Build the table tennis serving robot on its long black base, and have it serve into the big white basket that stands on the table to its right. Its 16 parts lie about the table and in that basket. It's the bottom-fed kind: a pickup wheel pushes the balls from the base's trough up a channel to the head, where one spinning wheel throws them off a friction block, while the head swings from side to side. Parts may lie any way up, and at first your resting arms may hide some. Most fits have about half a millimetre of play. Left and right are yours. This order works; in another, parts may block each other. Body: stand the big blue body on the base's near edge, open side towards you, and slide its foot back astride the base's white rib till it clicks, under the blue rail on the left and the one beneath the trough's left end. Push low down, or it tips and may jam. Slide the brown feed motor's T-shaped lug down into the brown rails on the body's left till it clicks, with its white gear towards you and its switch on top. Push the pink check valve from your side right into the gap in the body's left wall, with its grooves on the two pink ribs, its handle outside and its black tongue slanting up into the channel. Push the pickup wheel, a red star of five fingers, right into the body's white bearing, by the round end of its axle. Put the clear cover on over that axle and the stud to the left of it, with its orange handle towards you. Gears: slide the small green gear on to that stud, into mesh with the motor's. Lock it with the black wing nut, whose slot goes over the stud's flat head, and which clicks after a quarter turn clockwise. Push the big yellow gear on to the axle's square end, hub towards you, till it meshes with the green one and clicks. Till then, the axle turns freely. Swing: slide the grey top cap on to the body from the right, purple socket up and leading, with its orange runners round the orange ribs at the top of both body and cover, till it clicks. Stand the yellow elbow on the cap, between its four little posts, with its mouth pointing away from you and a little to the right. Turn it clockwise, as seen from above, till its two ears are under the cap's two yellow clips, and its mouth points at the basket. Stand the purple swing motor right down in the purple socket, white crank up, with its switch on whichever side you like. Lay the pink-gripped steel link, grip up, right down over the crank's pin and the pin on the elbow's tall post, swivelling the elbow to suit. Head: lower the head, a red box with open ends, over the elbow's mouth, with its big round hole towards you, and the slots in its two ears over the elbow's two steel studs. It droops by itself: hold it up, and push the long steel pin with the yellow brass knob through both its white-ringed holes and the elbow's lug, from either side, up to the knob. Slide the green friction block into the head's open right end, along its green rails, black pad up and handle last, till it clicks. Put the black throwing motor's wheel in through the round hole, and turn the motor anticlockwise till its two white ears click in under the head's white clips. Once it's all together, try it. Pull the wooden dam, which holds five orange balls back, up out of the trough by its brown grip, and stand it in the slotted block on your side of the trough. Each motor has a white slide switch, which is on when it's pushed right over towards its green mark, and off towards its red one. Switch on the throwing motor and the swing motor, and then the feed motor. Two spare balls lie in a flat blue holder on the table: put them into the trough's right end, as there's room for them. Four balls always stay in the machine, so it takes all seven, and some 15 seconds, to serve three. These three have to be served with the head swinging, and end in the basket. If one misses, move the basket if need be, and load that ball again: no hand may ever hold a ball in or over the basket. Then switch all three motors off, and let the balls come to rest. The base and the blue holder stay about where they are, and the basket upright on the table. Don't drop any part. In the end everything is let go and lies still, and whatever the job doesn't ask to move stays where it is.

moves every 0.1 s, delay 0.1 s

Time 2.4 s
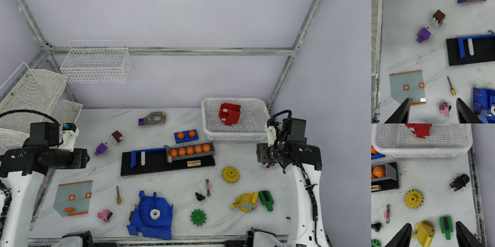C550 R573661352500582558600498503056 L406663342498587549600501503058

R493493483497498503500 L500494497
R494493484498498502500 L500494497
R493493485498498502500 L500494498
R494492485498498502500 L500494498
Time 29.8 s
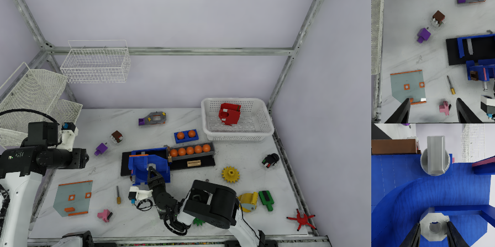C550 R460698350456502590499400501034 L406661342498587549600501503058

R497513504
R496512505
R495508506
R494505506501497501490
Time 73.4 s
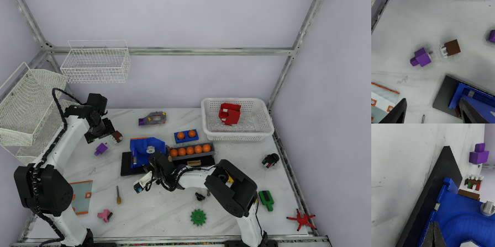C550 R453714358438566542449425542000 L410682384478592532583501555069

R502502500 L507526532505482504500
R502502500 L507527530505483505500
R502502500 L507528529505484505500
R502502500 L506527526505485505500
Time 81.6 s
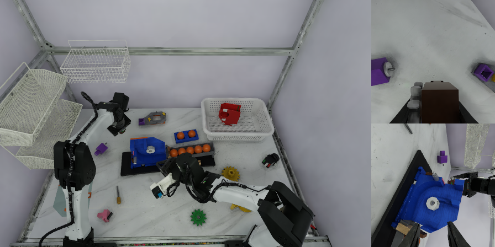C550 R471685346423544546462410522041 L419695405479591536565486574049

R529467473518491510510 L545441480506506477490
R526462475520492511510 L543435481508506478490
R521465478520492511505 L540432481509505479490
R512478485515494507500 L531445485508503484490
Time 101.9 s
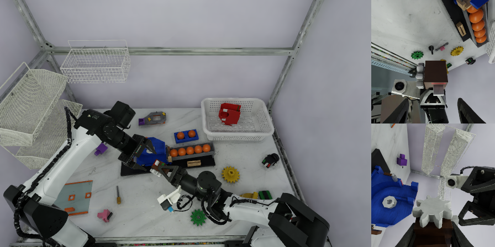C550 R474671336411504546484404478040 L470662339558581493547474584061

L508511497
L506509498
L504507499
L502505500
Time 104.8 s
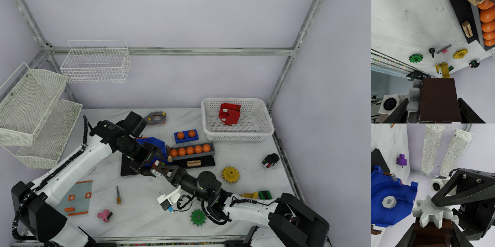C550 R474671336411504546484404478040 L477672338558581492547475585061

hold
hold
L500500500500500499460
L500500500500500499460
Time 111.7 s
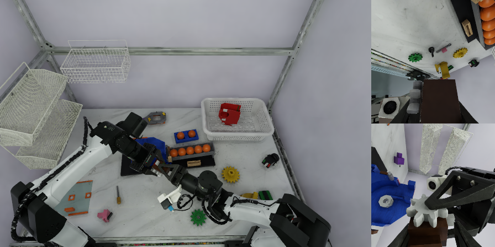C550 R475669336412502547485404477052 L478672337559580491547474585049

R519505485 L498502500
R515508486 L497504501500499503490
R513509487 L497504501501499503490
R511510488499498498500 L496504501501499503490
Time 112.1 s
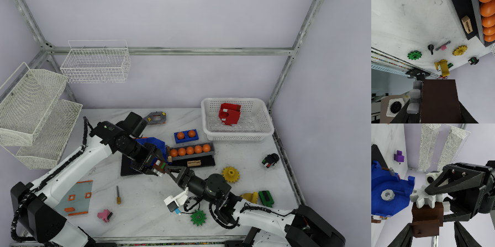C550 R482668333412501547486404476052 L479671337560579491547474584049

R510511489499498498500 L496504501500499503490
R510511489498498497500 L496504502500499503490
R510514490498498497500 L497504501500499503490
R510517490497499496500 L497503500
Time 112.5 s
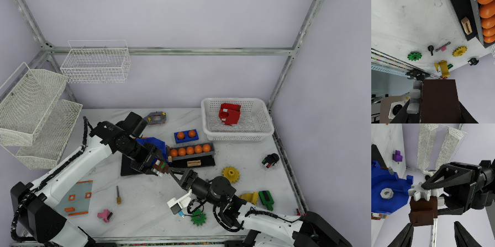C550 R484666331412498547488404474052 L478671337560580491547474584049

R506520492496499495500 L497503500
R504520494496499495500 L497503500
R503519496496499495500 L497503500
R503519497496499495500 L498503500
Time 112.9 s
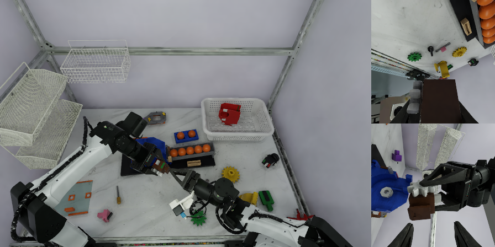C550 R485666330412499547488404474052 L478671338559580492547474584049

R502519496496499495500 L498503500
R502518496497499496500 L497503500
R502517496497499496500 L497503500
R502517496497499496500 L497503500
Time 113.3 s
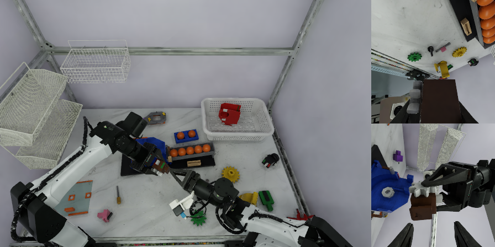C550 R485666330412499547487404475052 L478671338559580492547474584049

R502517496497499496500 L498503500
R503517496497499496500 L498502500
R503517497497499496500 L498502500
R502517496497499496500 L498502500
R502517496497499496500 L498502500
R502517496497499496500 L499502500
R502517496497499496500 L499502500
R502517496497499496500 L499502500
R502517496497499496500 L498502500
R503517497497499496500 L498502500
R503517496497499496500 L499502500
R502514496497499496500
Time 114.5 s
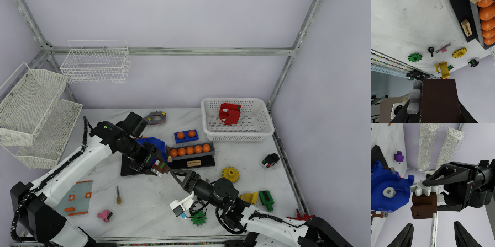C550 R486667330412500547487404476052 L478671338559580492547474584049

R501511497498499497500
R501511497498499497500
R501510497498499497500
R501510497498499497500
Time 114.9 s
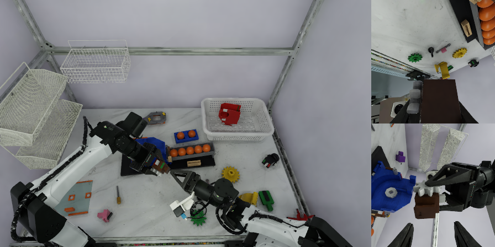C550 R486668330412501547486404476052 L478672338559581492547474584049

R501510497498499497500
R501510498
R501509498
R501508497
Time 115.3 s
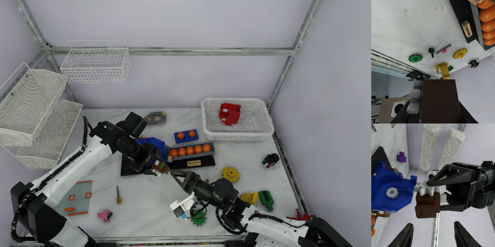C550 R486669330412502547485404477052 L477672338558581492547475585049

R501508497
R501508497
R501508498
R501508498
R501508498
R501508497
R501508497
R501508498
R501508498
R501508498
R501508498
R501507498 L485499505500497500490
R501507498 L471498509501495500490
R501506498 L459497512501494500490
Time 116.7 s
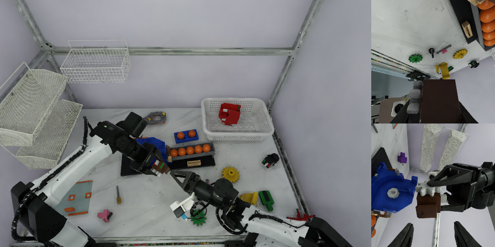C550 R486669330411503546485404477052 L476672339558581492546475585049

R501506498 L468497505501497500490
R501505498 L468496497501498499490
R501505498 L466496494501498499490
R501504498 L458496494501496498490
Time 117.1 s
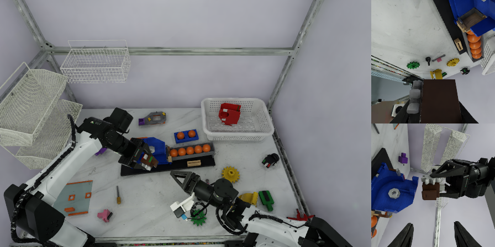C550 R486670329411503546485404477052 L465672344557582498539475589049

R501504499 L468496494500498498490
R501505499 L470497490500499498490
R501505499 L469497488500498497490
R501505499 L461496488500496497490
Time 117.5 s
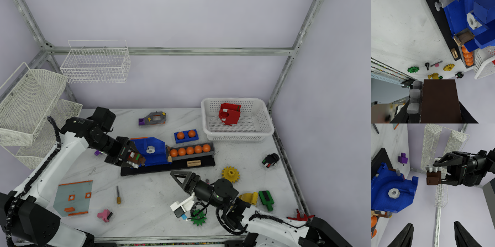C550 R486669329411503546485404477052 L451671346557582503532474591049

R501505499 L470496488500497497490
R501505499 L473497486500498497490
R501505499 L472499485499497496490
R501504499 L464499485498494496490
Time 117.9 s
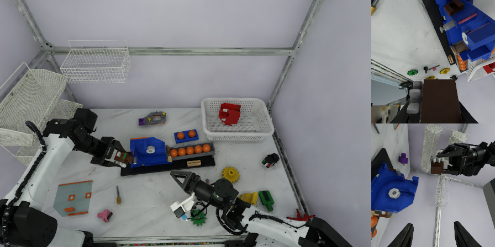C550 R486670329411504546484404477052 L439670345557582509523473593049

R500502499 L467504498495489496490
L477510510492488496490
L490511511492492496490
L499516521490491496490
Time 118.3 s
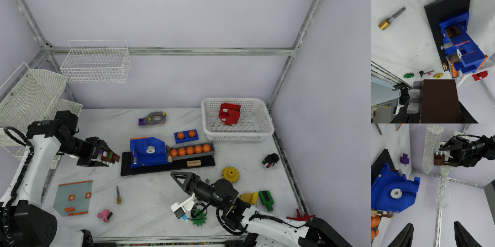C550 R486671329411504546484404478052 L428672348556582512511479597049

L503515529490490497490
L505516536490488498490
L506522537490487499490
L507527533490487500490
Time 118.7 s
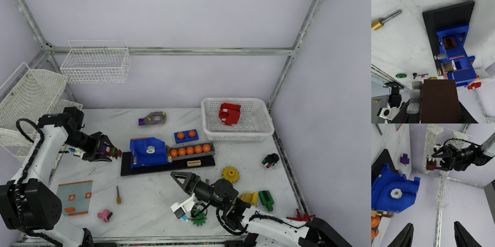C550 R486671329411504546484404478052 L428678358556582509500489599049

L507527529491488500490
L505519522493490500490
L503518516496493501490
L502517510497495501490
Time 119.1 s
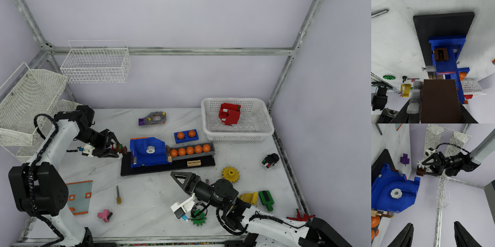C550 R486671329411504546484404478052 L430686365555583507492497600049

L503519506498496500490
L503521503497497500490
L503522500496498500490
L503519500496499500490
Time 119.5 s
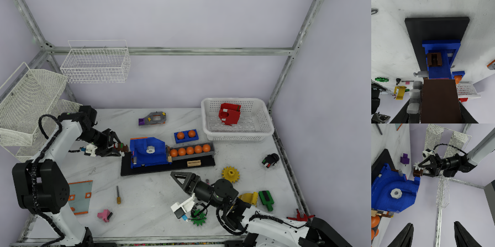C550 R486671329411504546484404478052 L430689368555583510488497599049

L503518499496499500490
L503517497496499500490
L503518496496499500490
L503517496496499500490
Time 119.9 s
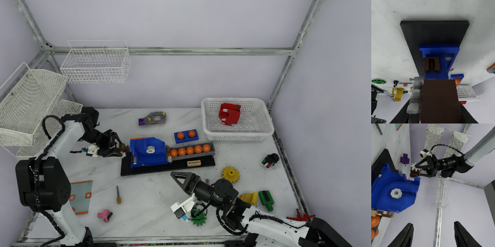C550 R486671329411504546484404478052 L430692370554583510486497599049

L502514496496499500490
L502511495496500500490
L502509494496500500490
L502509493497500500490
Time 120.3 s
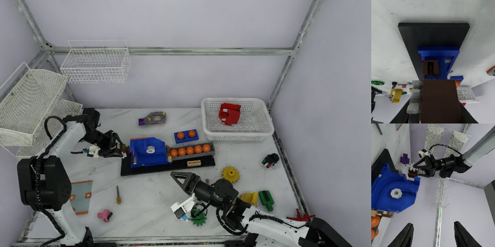C550 R486671329411504546484404478052 L430694371554584510486498599049

L502508493497500500490
L502508493497500500490
L502507492497500500490
L502507492496500500490
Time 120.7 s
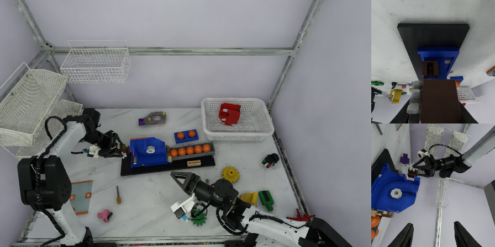C550 R486671329411504546484404478052 L430695371554584510485498599049

L502507492496500500490
L502506492496500500490
L502506492496501500490
L502506492497501500490
L502506492497501500490
L502506492497501500490
L502506492497501500490
L502506492497501500490
L502506493497500500490
L502504494
L501501497
L501503498
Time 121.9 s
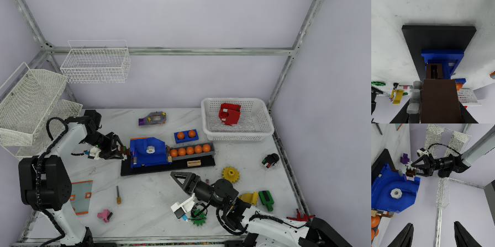C550 R486671329411504546484404478052 L431697369554584508486500599049

L502506499499500500490
L503508499
L503509500
L503508501
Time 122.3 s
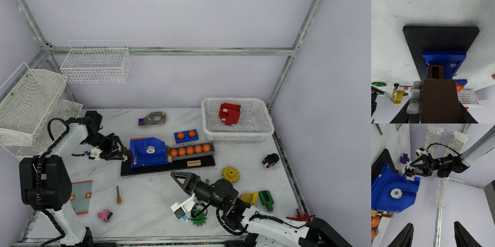C550 R486671329411504546484404478052 L431698369554584507486500599049

L502509501499500500490
L502509502
L502509501
L501507500
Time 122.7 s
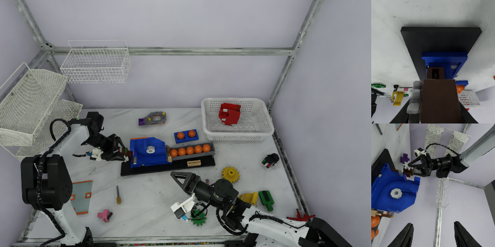C550 R486671329411504546484404478052 L432700369554584507487500599049

L501505500
L500503501
L500503500
L500503500
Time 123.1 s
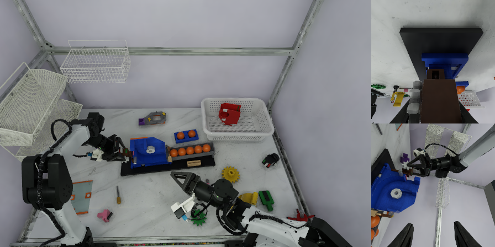C550 R486671329411504546484404478052 L432701369554584507487500599049

L500503500
L500503500
L500503500
L500503500
L500503500
L500502500
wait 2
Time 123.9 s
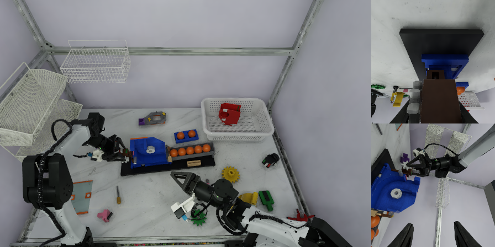C550 R486671329411504546484404478052 L432701369554584506487501599049

hold
L501501499
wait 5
L500501500
L500502500499501500490
L500503500
L500503500
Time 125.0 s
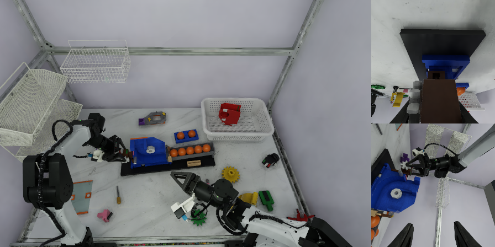C550 R486671329411504546484404478052 L432702369554584506486502599049

L500502501
L500502501
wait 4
L499506500
L499510501
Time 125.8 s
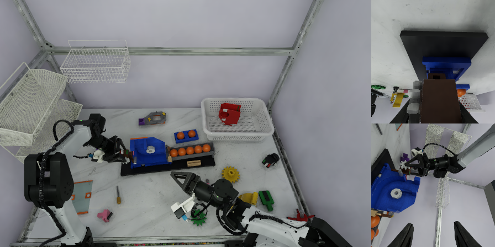C550 R486671329411504546484404478052 L432703369554584505487503599049

L499511501
L498511501
L498509501
L498507501
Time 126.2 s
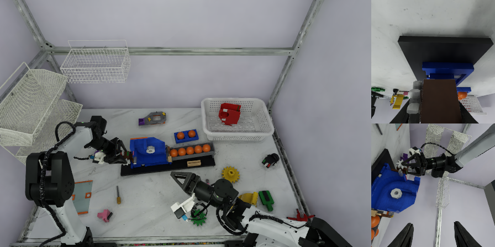C550 R486671329411504546484404478052 L433707369554584504487503599049

L498508501
L498508501
L498508501
L498506501
